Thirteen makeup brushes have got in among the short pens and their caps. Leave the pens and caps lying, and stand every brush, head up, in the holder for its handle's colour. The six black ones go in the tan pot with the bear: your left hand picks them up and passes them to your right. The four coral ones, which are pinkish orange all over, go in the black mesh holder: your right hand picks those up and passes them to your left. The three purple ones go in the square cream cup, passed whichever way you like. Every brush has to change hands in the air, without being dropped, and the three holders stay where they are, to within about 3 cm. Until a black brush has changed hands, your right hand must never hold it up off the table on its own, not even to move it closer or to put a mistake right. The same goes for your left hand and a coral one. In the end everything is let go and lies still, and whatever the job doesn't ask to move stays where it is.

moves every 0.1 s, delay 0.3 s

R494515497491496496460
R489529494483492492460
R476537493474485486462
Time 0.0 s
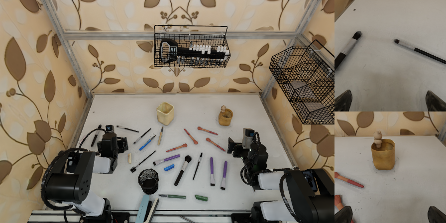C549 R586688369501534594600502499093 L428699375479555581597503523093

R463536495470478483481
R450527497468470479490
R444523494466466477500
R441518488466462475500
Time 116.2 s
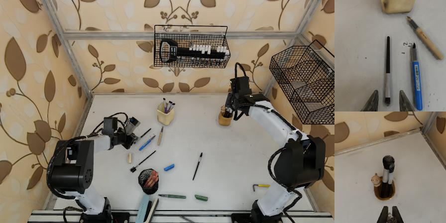C549 R582656401525568569594500465006 L457698379546570555576501435027

R507504531502498501495 L518502533502496499500
R511510545501498501495 L531503549503497499500
R508512545 L539514550502500499500
R503512537501498502495 L538524545501501499500
R495518524500497504495 L525526530
R492524519500496505495 L516522519
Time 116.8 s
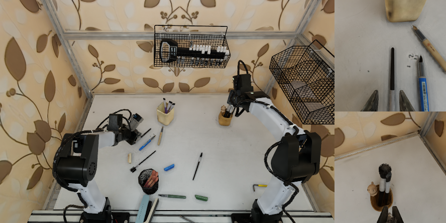C549 R588659410527568568593500463006 L464699389546569556576502435027

R493538514497496505495 L508517509500499499500
R495552510493497504495 L506516507500499499500
R496554506491497503495 L506515505
R496547504492498503495 L505513503
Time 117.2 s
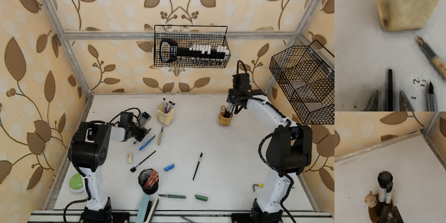C549 R588664414526569568593502463006 L469707395546570555576501435027

R495530504495498503495 L505509502
R495517505498498503495 L505508501
R495513505499498503495 L505509500
R495512504498498503495 L505509500
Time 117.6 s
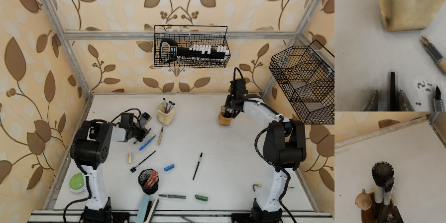C549 R588676414525574562593499464006 L469708396546569556576502435027

R495513504498498502495 L504510497496500500472
R495513503498498502495 L502513493494500501472
R496513503498498502517 L500504489492500501490
R496512502498499502517 L499496485490500500495
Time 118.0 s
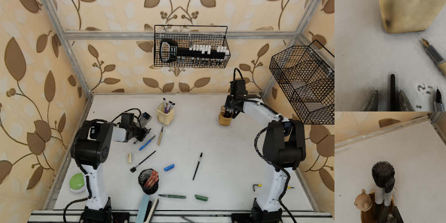C549 R588676415524574563593500464006 L471708397547568557576501435010

R497508502498499501514 L503481483486497497495
R498503501 L506466481484495493495
R498486494 L516458485481491487495
R497470488500500499500 L525454490479488482495
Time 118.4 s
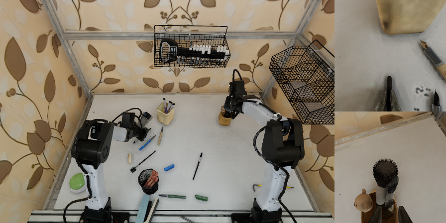C549 R587679415523576561594501465022 L471708395546571553577498436006

R492453484502496497500 L535471485469483478495
R487434484506493495500 L540489477460480476495
R473430481510485490518 L542491472456477477495
R461438478511478487518 L542491471455476478495
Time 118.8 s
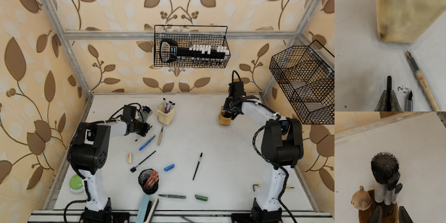C549 R587680413522578558594499465022 L477697395550573547582478447006

R446456464511469481509 L542477470457475479495
R438471453510463478500 L542463470460475479495
R429475444514458476500 L542466468459475481495
R423468441520454477500 L542473465456476482495
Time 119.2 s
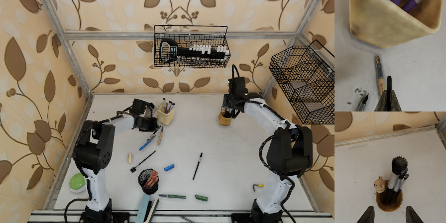C549 R576664406515571569599494484039 L490693389557576531582447480006

R422464436526453480500 L543475462455478484495
R424463434529453483500 L545475461455479485495
R432467436529457487500 L545480463457484488495
R439471439528461491500 L544485465460487490495
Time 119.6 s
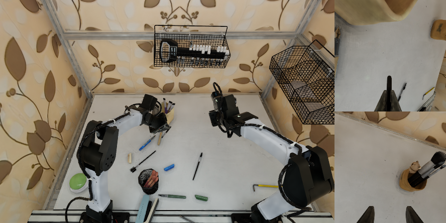C549 R551663384493563578591473530039 L505684382564575519572433520006

R452477448523468495500 L536491471466491493495
R461482456519474497500 L529494475472494494495
R475485471514483499500 L520495482480497496495
R483489479510488501500 L513495487486499497495
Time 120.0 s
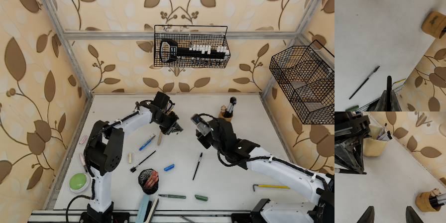C549 R531660361463547580566453558039 L520679375570571504560438550006

R492489489507494502500 L507495490491500498495
R495488494505497502500 L503496491493500498495
R497487496505498503500 L501497491494501499495
R497487497504498503500 L501496491494502499495
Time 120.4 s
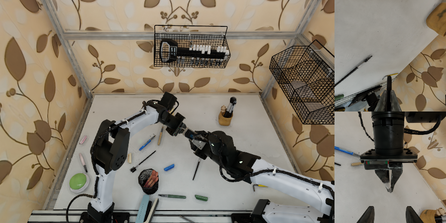C549 R525660354453542577556447563039 L525678373572569498556443560006

R498488497504498503500 L501496491495502499495
R498488497504499503500 L501496491495502499495
R498490497503499502500 L501498492496502499495
R498494498 L501498494497501499495
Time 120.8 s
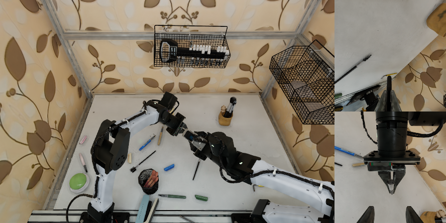C549 R525659354452541577556446563039 L525678372572569497556444561006

L501498497
hold
hold
hold
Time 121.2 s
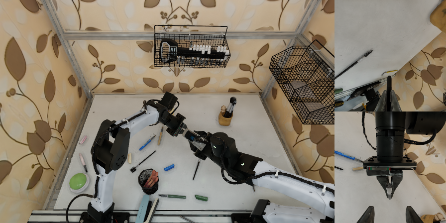C549 R524657353450538578556446563039 L525678370573569494556446562006

hold
R495496506502500502500
R489492511504499505500
R485501520503499503500
R483512528500500501500
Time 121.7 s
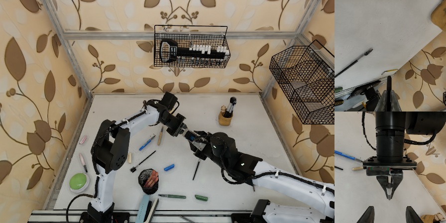C549 R524656353450538578556446563039 L526678370573568494556446563006

R486515526499500499500
R489507522499500500500
R491494514501500502495
R493488511502499503495
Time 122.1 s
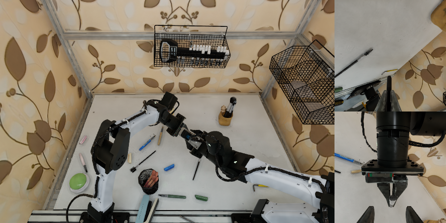C549 R520663358451540577555445563039 L526678370573568494556446563006

R495490508502499503491
R496493507501499502493
R497494507500500502491
R497495507500500502494
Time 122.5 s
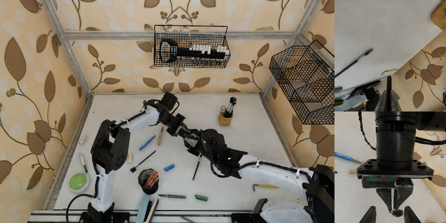C549 R519663360450539578555445563033 L526678370573568494556446563006

R498496505500500501474
R498498503500500501476
R499499501500500501493
R499499501500500501494
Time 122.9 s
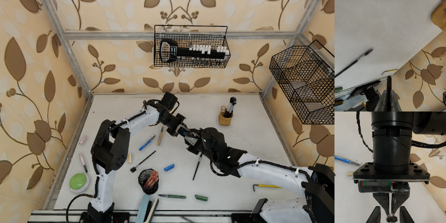C549 R518662362450538578556445562008 L526677370573568494556446563006

R499499501500500501494
R499499501500500501494
L499500499500501500521
L498501498500501500521
R504507495497501499494 L491495495501503501516
R510515490494503497494 L483489493502505502500
R519510494491508499494 L468489495510509507500
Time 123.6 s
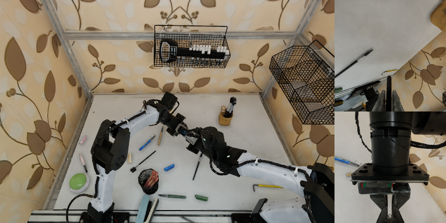C549 R518661362450538578556445562007 L525677370573568494556446563025

R528504498489512501494 L456488498518512511500
R543507511483524503494 L443496497528521517500
R555510524478533505494 L437508492534528523500
R571510536475544508494 L432523481534537529500
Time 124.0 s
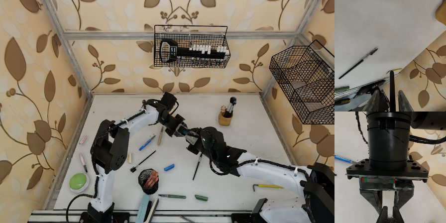C549 R520663361452542577559450564007 L521677369569572492563445555025

R582514541472552510494 L429533475532542534500
R590513543473556513494 L427534475528547536500
R593508541476558515494 L424531476526551537500
R590505536482553515494 L424528476521554536500
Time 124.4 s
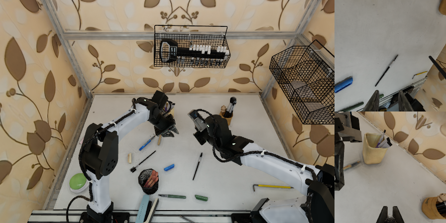C549 R537659376477552582585470543007 L505679365552585500584448514025

R583502531486548515494 L423526474517556537500
R567503522490538511494 L431523474510550533500
R554502517493531509494 L439521474505543529500
R537504507495521504494 L454515480501529521500
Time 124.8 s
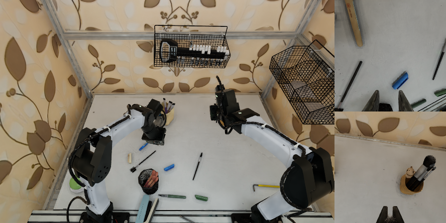C549 R564655396510563577600493493007 L486688358524597503589479460025

R525504502495513501494 L465511484498519515500
R515506495495507499494 L475506490498510510500
R511507492495505497494 L480503491498505508500
R508509490494503497494 L482503491498502507500
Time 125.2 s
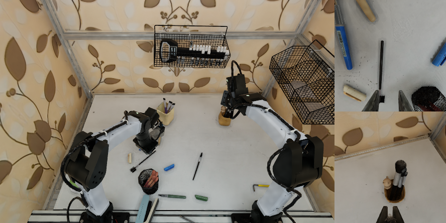C549 R577652404521565573595504469007 L475693352506600502572497431025

R507509490494502496494 L484502491498501506500
R506508490495502496494 L485502491498500505500
R506508491495502496494 L485502491497500505500
R506507492495502496494 L488501493498500504500
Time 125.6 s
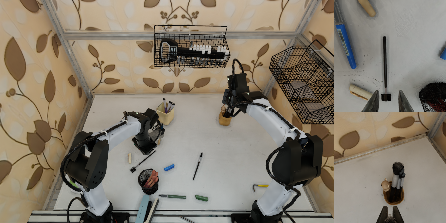C549 R578652405522565572594505467007 L474693353504600503569499428025

R504506494496501497494 L492501496498500503500
R502504496 L495501497
R501502498 L498500498
hold
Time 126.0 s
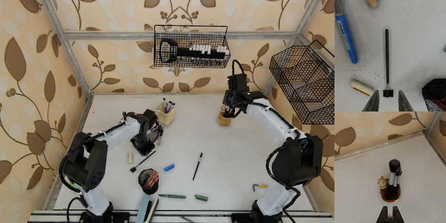C549 R579654403525567570594501465007 L471694351501600501569501427025

hold
hold
hold
R500502509501498500494 L509508514505499497500
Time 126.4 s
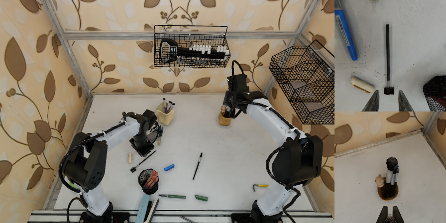C549 R579654402526568569594500465007 L470694351500600501569501427025

R500503517502497500494 L517516527509498495500
R507508531501498500494 L518533524505498497500
R513509543 L515550517500499500500
R512506541503500503494 L509547508497499501500
R507505532504499504494 L506535503
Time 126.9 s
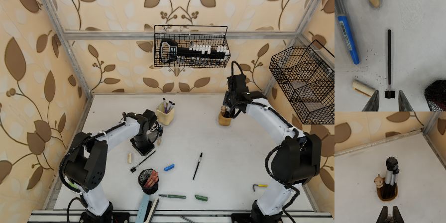C549 R581657405527569568594498465007 L472696354502600505569502428025

R498512520503498505494 L506521503500499500500
R494520515501497505494 L506518502
R494534511498497505494 L505516500
R496547506494498505494 L504514498
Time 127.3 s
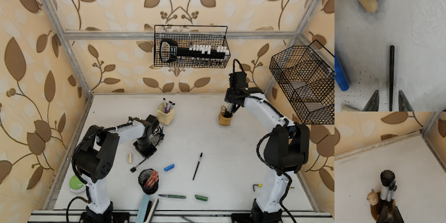C549 R586662414528569566593498463007 L472707355500600501570501428025

R498547502493498504494 L505510500
R498540501494499504494 L505509501
R497522501497499504494 L504509500
R497511502500499504494 L504509500
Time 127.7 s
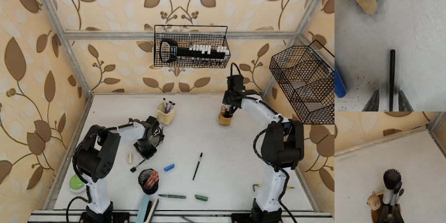C549 R585673416526573563593497464007 L472709355500600502570501429025

R497506502501499503494 L502508496497500501474
R497506502501499503494 L499506493496500502474
R497506501500499503494 L498494492495499502491
R497507501500499503494 L497482490494498501500
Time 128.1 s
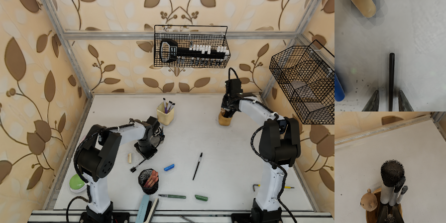C549 R585677416526575561593497464007 L473710355501600501570501429009

R498506501500499503517 L503466496495493496500
R499504500500500502517 L510452503498488491500
R499502500500500502513 L520451514497479484496
R499502500 L527455518495472479496
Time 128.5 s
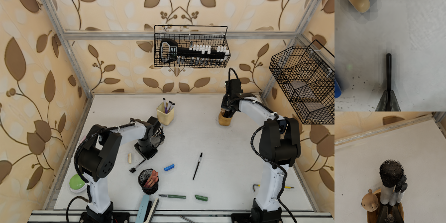C549 R585678416524575561594498465010 L473708353499600498571499430004

R497488493 L529462521491466476496
R495475487498499500500 L529469518486464474496
R484458485501491501500 L532473515481465474496
R474439486505484502500 L534472512478466474496
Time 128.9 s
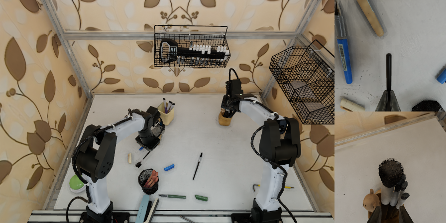C549 R584678416523575562594500465023 L480695361515599500584487447004

R455431485513470504513 L537469509475468474496
R439435482517459505513 L539467506473470474496
R429452468519449503507 L541467501469472475496
R425467460521444501500 L543467496466474476496
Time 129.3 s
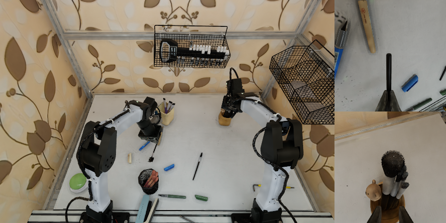C549 R580671413515576563597502474029 L489689366537592493591462482004

R424470452526441499500 L542468494463475478496
R423464450532440499500 L541468492460476479496
R424456445540439499500 L539468493458477481496
R426451441546439500500 L538469491456479483496
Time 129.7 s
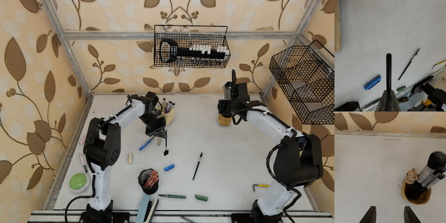C549 R562667399479568570597507523035 L500682369558580483581445519004

R433456434548442501500 L536471492456481485496
R438460430549445502500 L533472493456483486496
R450468435542454503500 L526477494462486488496
R460474442536462503500 L520480496467489490496
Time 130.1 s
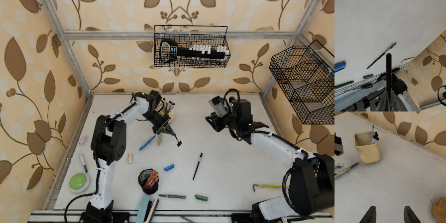C549 R543663380439547564570493571035 L510678368572563472566450556004

R473480458525474503500 L514483497477492492496
R482486470517482502500 L511485499485495493496
R489487483511489502500 L508485498491498493496
R492487489508493501500 L506487498494499493496
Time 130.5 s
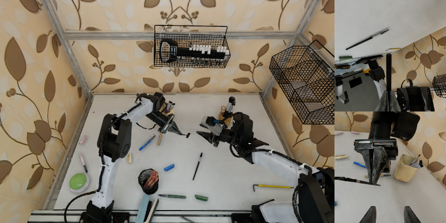C549 R531662362416528547538470587035 L516677368579549464555467577004

R494487491507495501500 L505487499495500493496
R495489492505496501500 L505488499496500494496
R495489493505496501500 L505488499496500494496
R495490493504497501500 L504487498496500494496
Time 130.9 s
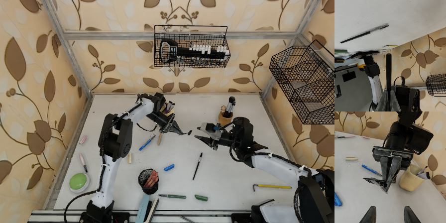C549 R529661360413525543533465588035 L517676368581547464553470580004

R496491494504497501500 L504488498497500495496
R498494496 L502492498497500496496
R500498498 L501495498498500498496
R500501500 L501498499
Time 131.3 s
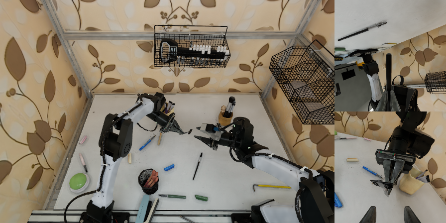C549 R528659358412523541531463587035 L518674368582544463552470580004

hold
hold
hold
hold
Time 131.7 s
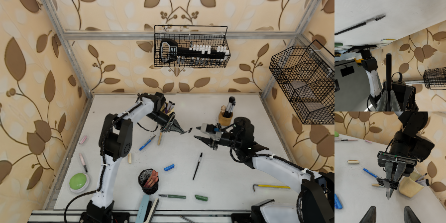C549 R528658358411522541530462587035 L518673367583541462551470581004

R496499507501503501500
R492496514503505502500
R481503518501504501500
R472511520498503500500
R474510518498502499500
R480501517500502500500
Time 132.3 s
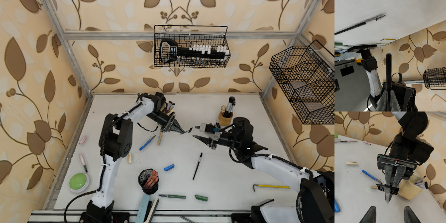C549 R525658359411521541530460586035 L518673367583541462551471581004

R490492515502503501495
R495490513502504502495
R497491511501504501491
R498492511501503501493
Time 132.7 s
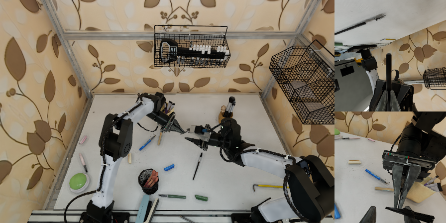C549 R518664360411524538528463589034 L518673367583541462551471581004

R498493510501503501491
R498493510501503501495
R499495508500502501478
R499497506500502501480
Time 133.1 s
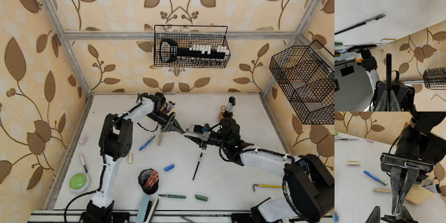C549 R518663361411524539529462588023 L518673367583541462551471581004

R499498503500501500494
R499497502
R499497502
R499497501
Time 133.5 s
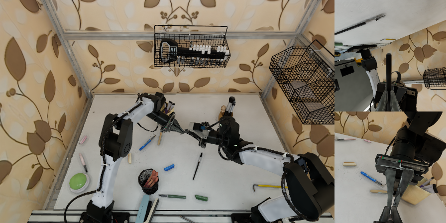C549 R518662363412523541530462588004 L518673367583541462551471581004

R499497501 L499501498500501500523
R499498501 L498500496500501501523
R504506497497500499497 L490499494498502502516
R511519491491501497497 L481498492497503504500
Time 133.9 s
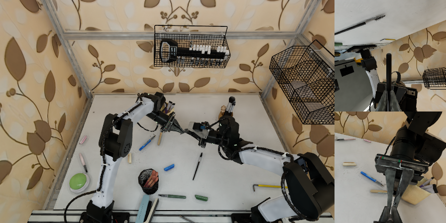C549 R517662363412524541531463588004 L518673368583541463551471581010

R525521501482512496497 L475502500505505508500
R538522511475522496497 L471508507512507512500
R556520526467537495497 L480514504524514518500
R567518538462549495497 L491520494533521523500
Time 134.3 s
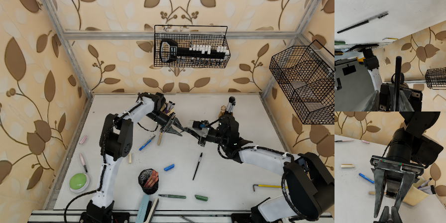C549 R518662364413525542533466588004 L517672366581543460555471579026

R576514543461557496497 L505525480538529527500
R584516541461562496497 L517527469540535530500
R593515535465565496497 L521521470543539528500
R597515529467567496497 L518515477546539526500
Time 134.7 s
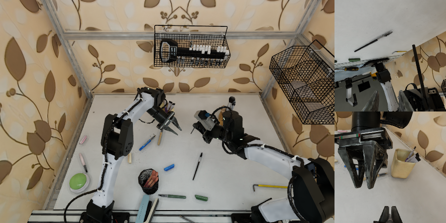C549 R533662376435542563566490574004 L515678366564566462572464559026

R596511522473566496497 L515515482544539525500
R595504518479564495497 L513518483542539525500
R582500514486554495497 L514514480536535521500
R570498513491546495497 L515510479531532517500
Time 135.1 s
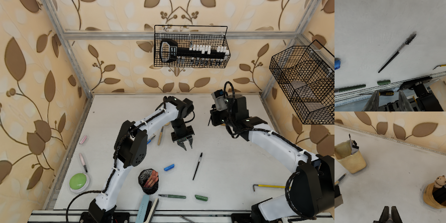C549 R556658391480561577598504522004 L526689351527592471596474509026

R550501507494531495497 L508507486522522512500
R534502504496520496497 L502505493515514509500
R523506497496511496497 L496503503509507506500
R517506495496507497497 L491502510507503504500
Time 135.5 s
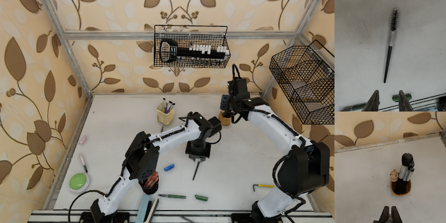C549 R574653401517566573597504475004 L536693338506600493594492468026

R514508494495504497497 L491502511505501503500
R513508494495503497497 L491502510504500503500
R512508495496503497497 L492500509504500503500
R512508495496503497497 L492500509503500503500
